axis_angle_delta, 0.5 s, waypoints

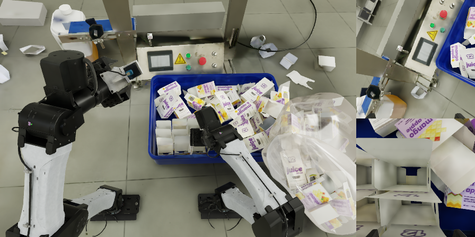R 235 -135 150, 41 8 -91, 3 -100 -8, 70. L 286 126 466, 84 -33 -44, -54 -44 -71, 71. Camera -87 -17 875, 49 -3 -87, -2 -100 2

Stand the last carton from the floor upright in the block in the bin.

right position: -0.7 -0.1 3.0; rotation: -0.57 0.79 -0.23 2.3; gripper: 7.1
left rotation: 0.46 0.76 0.47 0.1; gripper: 7.2
